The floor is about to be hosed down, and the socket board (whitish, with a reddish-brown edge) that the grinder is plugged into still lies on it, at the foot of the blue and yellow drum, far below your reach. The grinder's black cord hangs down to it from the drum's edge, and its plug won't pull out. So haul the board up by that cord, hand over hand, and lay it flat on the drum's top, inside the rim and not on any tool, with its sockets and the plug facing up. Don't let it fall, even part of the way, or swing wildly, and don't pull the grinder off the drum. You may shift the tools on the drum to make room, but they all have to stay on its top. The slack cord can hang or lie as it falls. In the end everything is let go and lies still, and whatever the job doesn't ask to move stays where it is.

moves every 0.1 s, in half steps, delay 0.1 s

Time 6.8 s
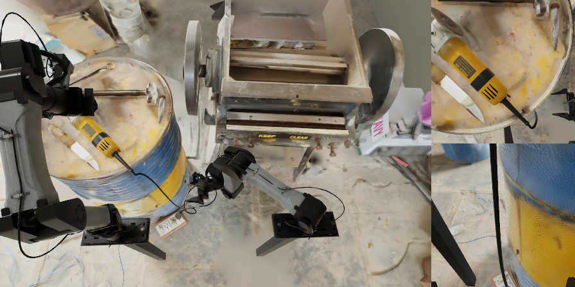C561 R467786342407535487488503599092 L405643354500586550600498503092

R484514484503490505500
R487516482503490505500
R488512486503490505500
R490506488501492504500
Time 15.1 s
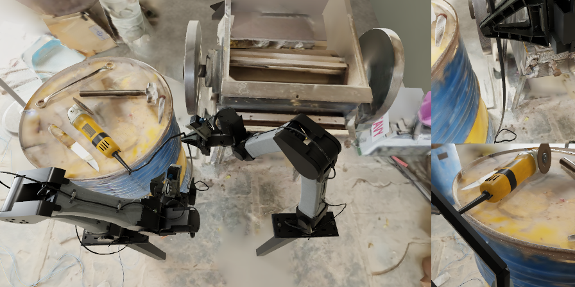C561 R472692357404526510511502599005 L470695325517539591598503480092

R506430501506502513496 L502504498508498497500
R504432503506502513496 L502502498509498495500
R504436501506502511496 L500500498508498497500
R504438503506502511496 L500500498508498497500
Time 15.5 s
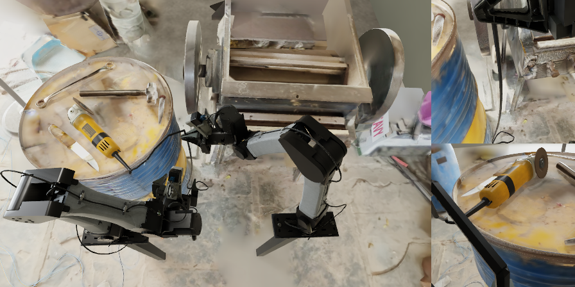C561 R472689357404525511512503599005 L471697324518537591598503480092

R504434503508502511496 L500500500508498497500
R504434503508500513496 L502500500507498497500
R504436503508500513496 L500496500507498497500
R502442502508500511496 L500494500507498497500
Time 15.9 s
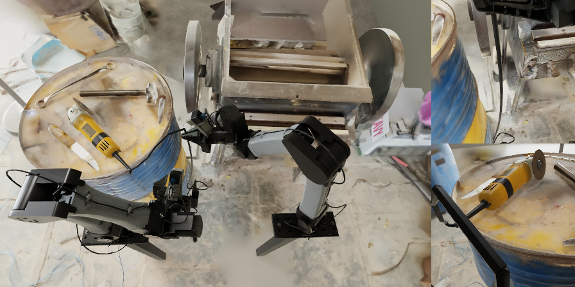C561 R472687358404525512513504599005 L471698324517536592598504480092

R502444502508500511496 L500492500507498495500
R502444502508500511496 L500492500507498497500
R502444502510500512496 L500492500507500497500
R502444502510498512496 L500494502
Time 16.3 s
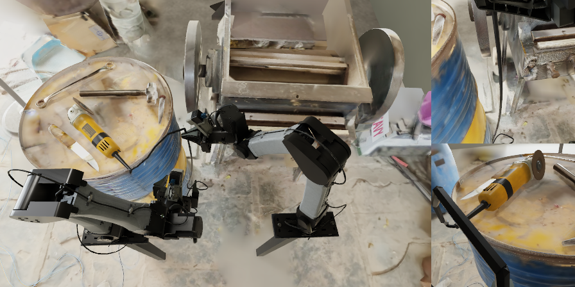C561 R472686358404525512514504599005 L471698324517535592598503481092

R502454502509498509496 L500494502
R500470502505498507496
R498480500503498505496
R498484500
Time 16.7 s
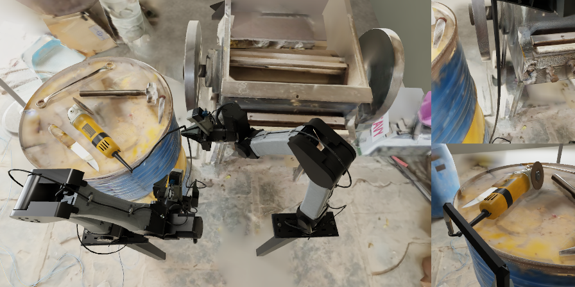C561 R472682357403522513513502599005 L471697324517533593598502481092

R498486502
R498490502
R498494502
hold
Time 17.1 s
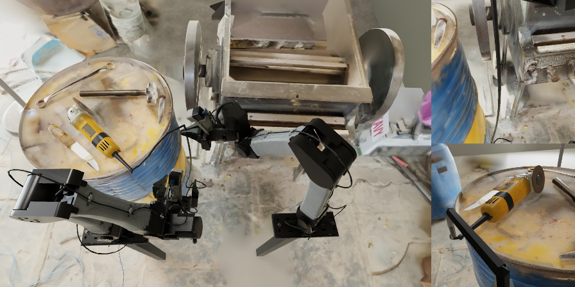C561 R472680357403520512512501599005 L471697324517533593598503481092

hold
hold
hold
hold
L502520514500498500472
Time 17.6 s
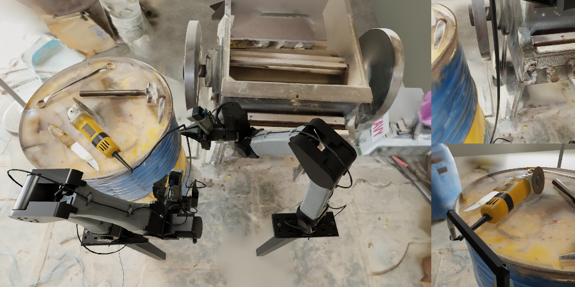C561 R472680357403520512512501599005 L471697324517533593598503481092

L504538531500496500472
L497558546502494510487
L490574555503494523500
L492582557500498528500
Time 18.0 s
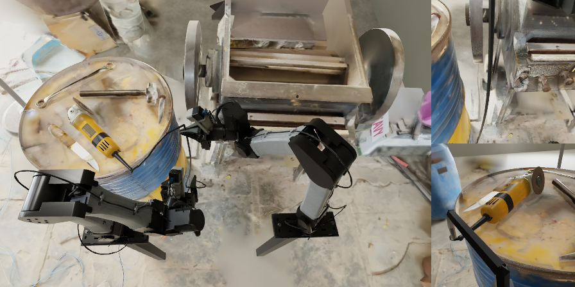C561 R472680357403520512512501599005 L474701329518529594598490484065

L490566541498500530500
L492568539498502530500
L499570546497500520500
L496584554497500522500
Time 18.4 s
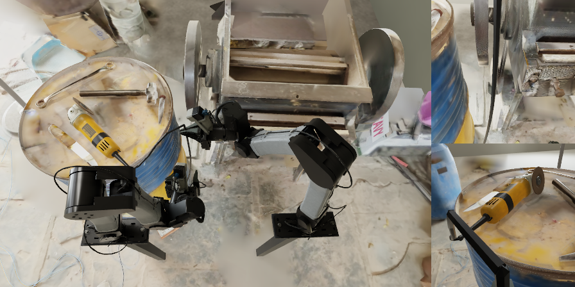C561 R472680357403520512512501599005 L474710337514527595599493487065

L494572540495502523500
L500566542495502521500
L510560556496500512500
L512564567498498512500
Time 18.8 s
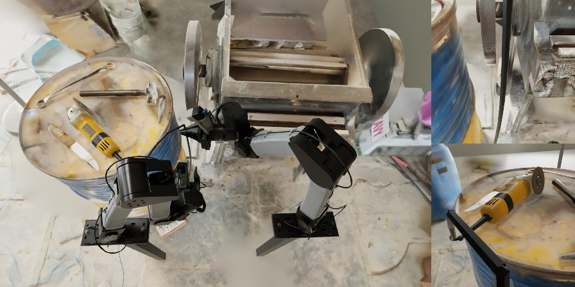C561 R472680357403520512512501599005 L473719344510526596600498491065

L509556550496500514500
L510544544496500512500
L510530544497500506500
L509528548499498504500
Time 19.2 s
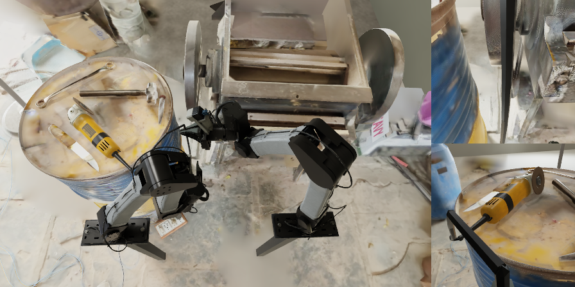C561 R472680357403520512512501599005 L474725352505525597600501495065

L506526541
L507526533497502504500
L506524527497502504500
L506524525
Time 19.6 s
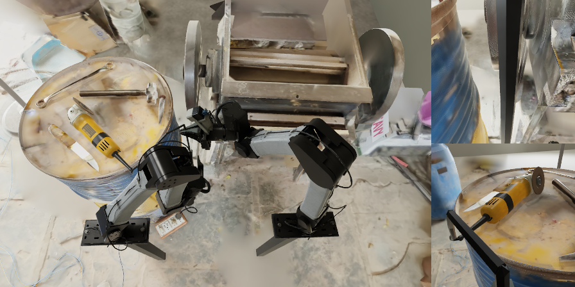C561 R472680357403520512512501599005 L474727358502524597600502497065

L504522525498500502500
L504522525
L506522525
L505520519
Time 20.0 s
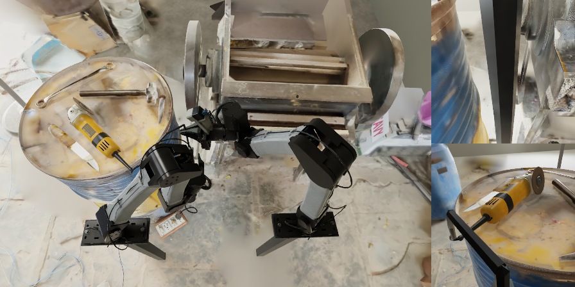C561 R472680357403520512512501599005 L474728361501523597600502499065

L504518515496502501460
L505516509496502499460
L505516509496502499460
L503518508496502499473
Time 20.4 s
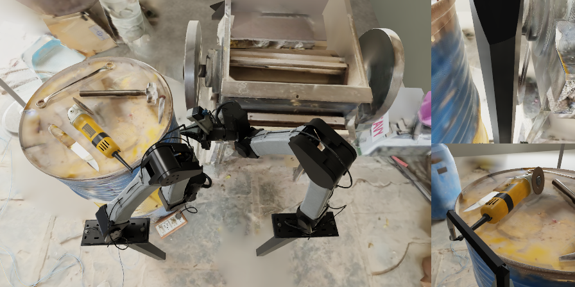C561 R472680357403520512512501599005 L474728362500523597600502499019

L503518508496502499489
L501518506496502501495
L500516502495502503495
L498516498495502503495
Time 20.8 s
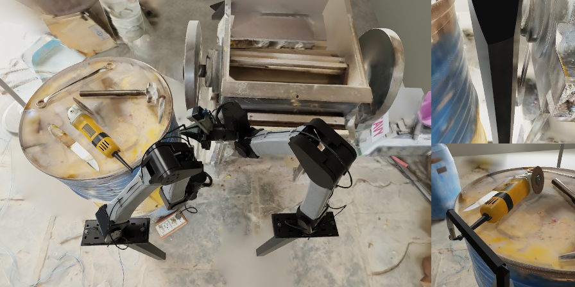C561 R472680357403520512513501599005 L475728363500522597600501500006

L498514498
L498512498
R498496498 L498510498
R498496498 L498508498
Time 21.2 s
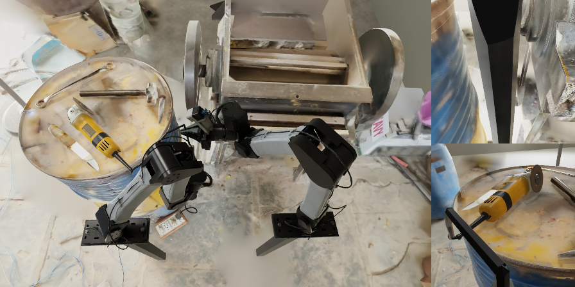C561 R472681358403521513513501599005 L475729364500523597600501500006

R498496498 L498508498
R498496498 L498508498
R500496498 L498508498
R498496498 L501508496
R499496496 L501506496
R500496498 L501506496
R500496498 L501506496
R500496498 L501506496
R498496498 L501506496
R500496498 L500506498
R500496498502498502540 L501506496
R500496498500498502540 L501506496
R502512498495500495539
R506538503490504488517 L501474506507496491495
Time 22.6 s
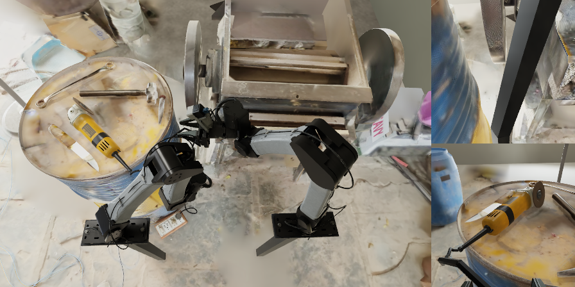C561 R471675357402514510510497599047 L475734362502528596600506496006

R507542505492506489508 L499472506509494491495
R505532507495506493500 L501474506509494493495
R505530507495506493500 L499478506507494495495
R505530505495506493500 L497482504505496497495
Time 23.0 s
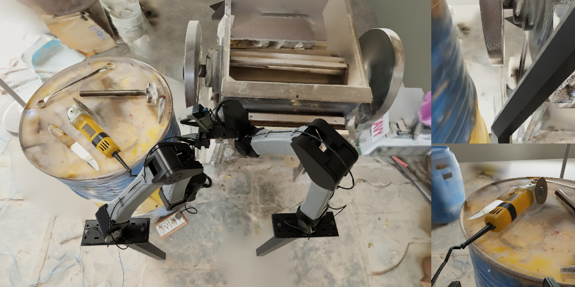C561 R471676357402516510510499600060 L475733363503527596600504496006

R505528505495504493500 L499482504505496497495
R504526503497504495500 L501486504
R524522500497500495532 L500492502
R545516497499498494532
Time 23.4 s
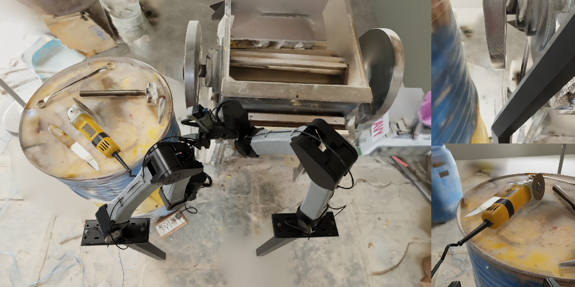C561 R472678357402518512512500599068 L475731363501525597600503498006

R567502496501494496515
R578482489506490499500
R579466483510486501500
R578470479512482502500 L500494498
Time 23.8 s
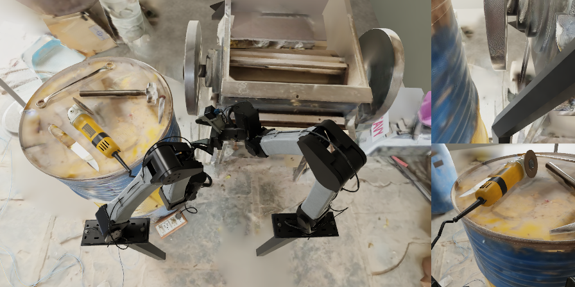C561 R484684359404525513515506599092 L475730363501524597600503498006

R578480477512478502500 L497486495500504500495
R573488474512478502500 L497482495
R554510476514476500500 L491468493500508502495
R536530475514476500500 L489454490500512502495
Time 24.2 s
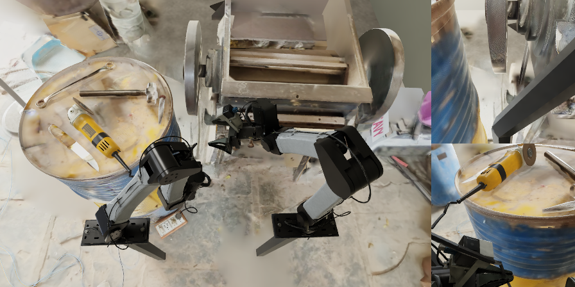C561 R498685360405529510512507599092 L474727363501524597600501498006

R528544478514476498500 L491446491500514502495
R517564480508478497500 L490440488499516504495
R509572483509480495500 L490436484499520504495
R502574484508482497500 L488432484499522506495
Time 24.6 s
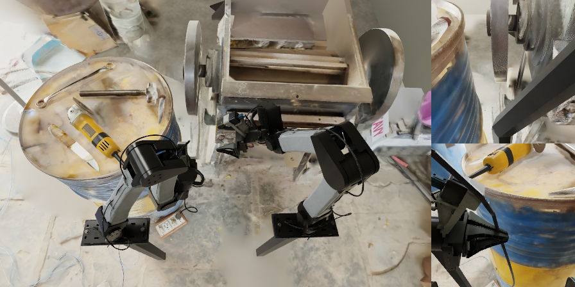C561 R502694358405532504506505600092 L470716361505522598600500495006

R502572488508482497500 L490432482499522506495
R501572490508484497500 L490434482497522508495
R499572492508484497500 L492432483499524506495
R491568495510484499500 L492428485499524504495
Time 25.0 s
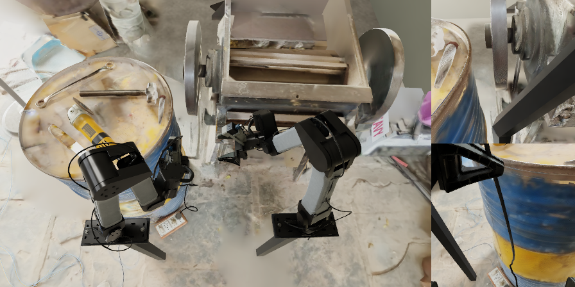C561 R503709357407537498501505600092 L465702358511521597599501488006

R486566496510484501500 L494430485499524504495
R480562497510484501500 L496426485502524502495
R472558500512482504500 L498424488504524501495
R468558499511482506500 L498426488502524502495
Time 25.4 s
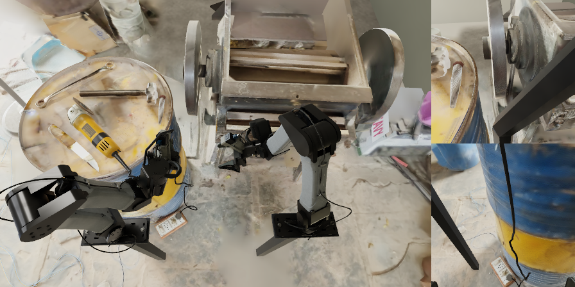C561 R504724356409541495497506600092 L461689356518520596598501482006

R462560494511480506500 L500424488502524502495
R459562490509480505500 L505410493506524499495
R457562490509480505500 L510392498509526495495
R457560490507482505500 L511390496508526497495
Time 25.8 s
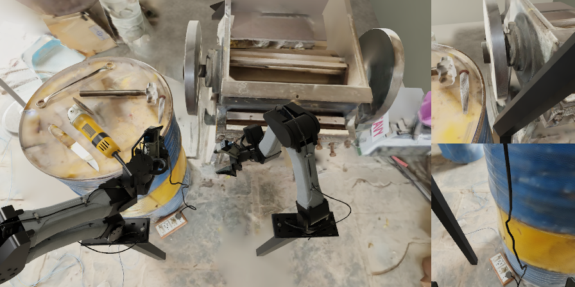C561 R501737355410542490492505600092 L455679353523522595597502476006

R451560489507484505500 L511394494508526497495
R445558490507484507500 L511396494509524495495
R443558490505486507500 L511398494509524495495
R437554491501490508500 L513402494510522498495
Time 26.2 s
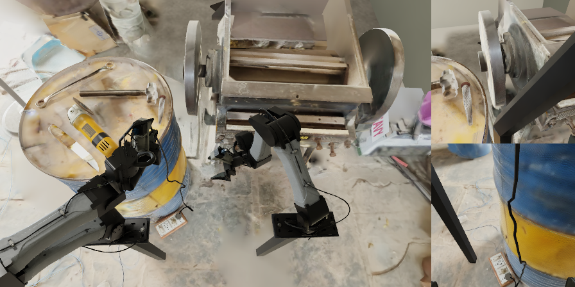C561 R495750354410541486485502599092 L452668352529521593595502470006

R430550492499492508500 L513402494511522496495
R430544492497494508500 L513404494513522496495
R449526492495496505500 L515414496513518496495
R454520493495498505500 L519420495513518496495
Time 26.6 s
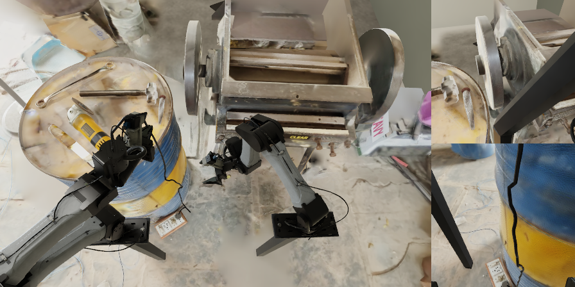C561 R486759353409539484482500598092 L450662352532522592594501467006

R456516498497498506500 L517424494512516498495
R454516495497496506500 L513424496512514498495
R459514492497496506500 L511422496514514498495
R465510493497496506500 L513424496515512496495
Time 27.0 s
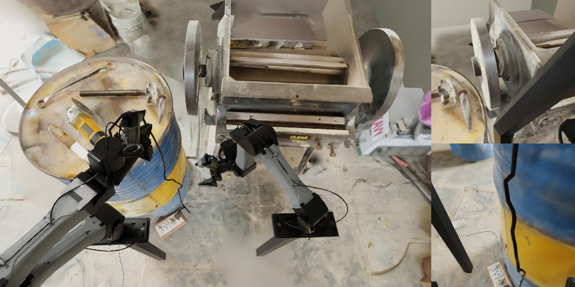C561 R481763353409538484483500598092 L450659351535522591593500464006

R469508493497496504500 L513428496515512496495
R475502492 L513434496514512498495
R473500494501496506500 L513434496512510498495
R473502494501496506500 L513432496512510498495
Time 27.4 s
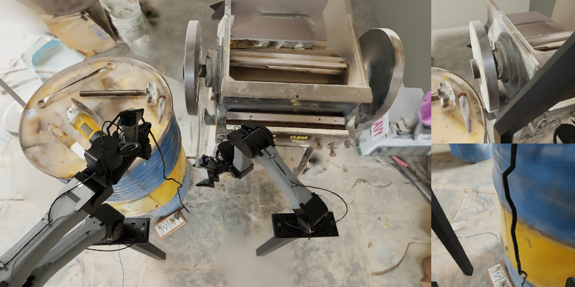C561 R478765353409537484483501599092 L450658351536522591593500463006

R471506492499496504500 L510430498515510496495
R473504490499494504500 L510432498515510496495
R475498492501494504500 L512436498512510498495
R481496493501494504500 L513436496512510498495
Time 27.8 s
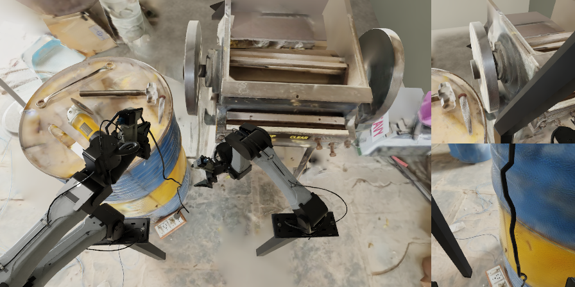C561 R476767353408537484483501599092 L450657351537521591593500463006

R483496491501496504500 L512436498514510498495
R485496492499496504500 L512438498514510498495
R485496492499494504500 L512440498512510498495
R485496490499494504500 L510448498512508498495
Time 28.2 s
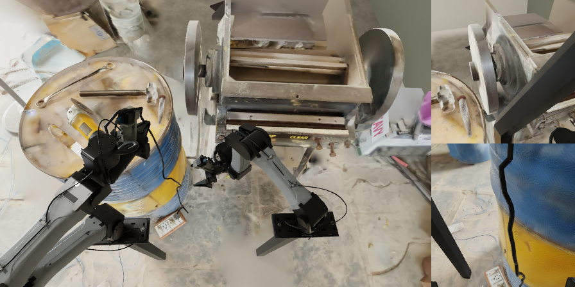C561 R476767353408536484484501599092 L450654351538520590592500461006

R487494490501494504500 L508464499508506499495
R493496491 L504484499
R497496495 L502494500
hold
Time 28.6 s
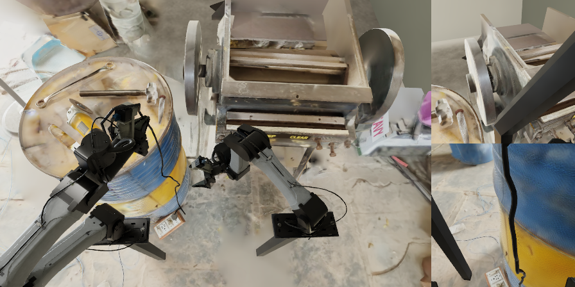C561 R474767352408536483482501598092 L451648350541515590591502458006

hold
hold
hold
hold
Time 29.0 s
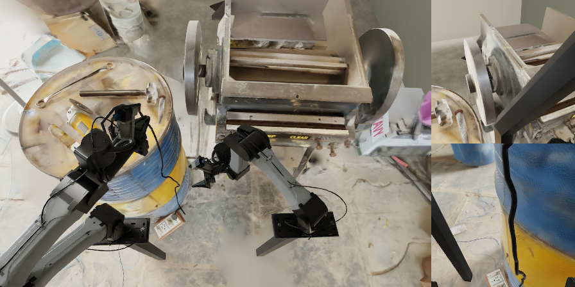C561 R474766352408535482481501598092 L451648350541515590591502458006

R480512499499504504473
R462522496499506506473
R441536491493510505487
R430540492491514505500
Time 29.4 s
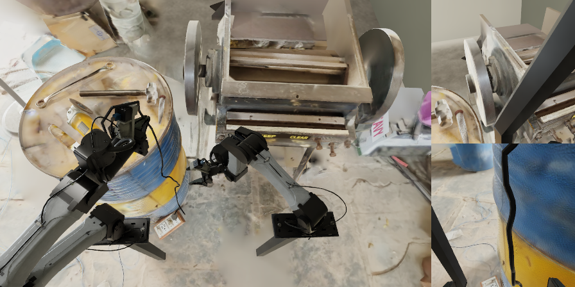C561 R470768352406531482480497598065 L451648350541515590591502458006

R429536500491518505500
R452526507492518501500
R462518513492518499500
R463512517496516501500
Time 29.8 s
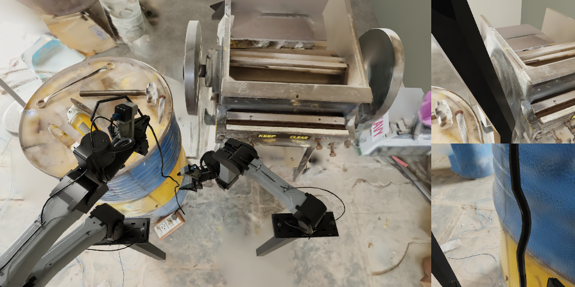C561 R460773349405527484483499599065 L451647350541515590591502458006

R461510515498514502500 L500508500
R467512507498512500500 L500510500
R473512508498512500500 L500510500
R478510509498510500500 L502510500
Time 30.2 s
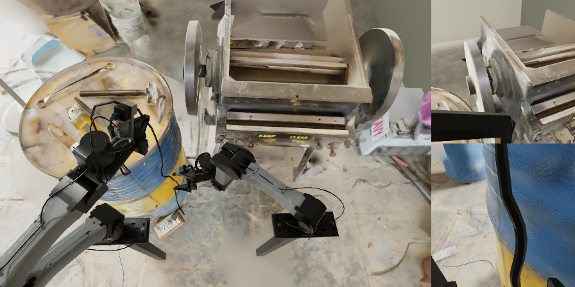C561 R454775349404525487487500599065 L451647350541514590591502458006

R482510512498510500500 L502510500
R484508510498510500500 L502510500
R483508508498510498500 L502510500
R483508508498508498500 L502510500
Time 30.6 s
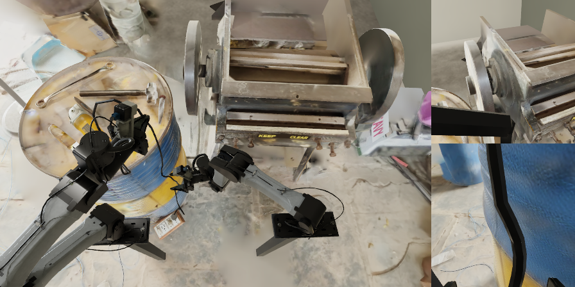C561 R451775349403523489489500599065 L451647350541514590591502458006

R489508508500508498460 L502508500
R495508509500508498460 L502508500
R499510510498508498460 L502508500
R499506508498506498474 L500508500
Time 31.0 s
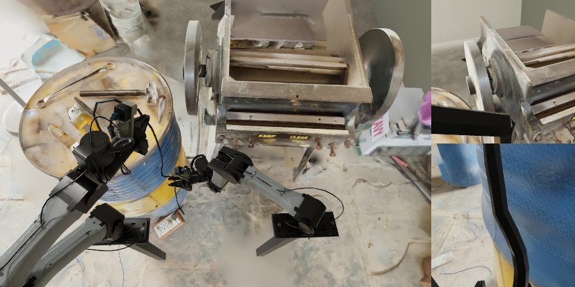C561 R449776349403523490489500599018 L451647350541514590591502458006

R499504508500506498490 L500508500
R499504508500506498500 L500508500
R499502508 L500506500
R499502504 L500504500
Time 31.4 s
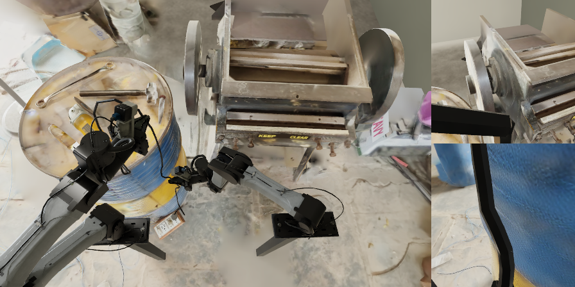C561 R449776350403523491491501600005 L451647350541515590591502458006

hold
hold
hold
hold
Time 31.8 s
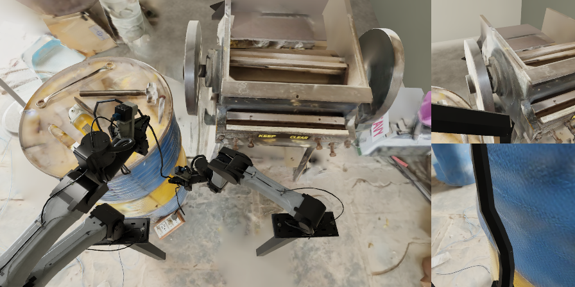C561 R449777350403524493492501600005 L451648350541515590591502458006

R508488501501500496496 L498500500500498498495
R516476504501500494496
R535456509501502490496 L492500499500494498495
R543428525506504489496 L486492498500490500495
R551414536510506489496 L480490499500486500495
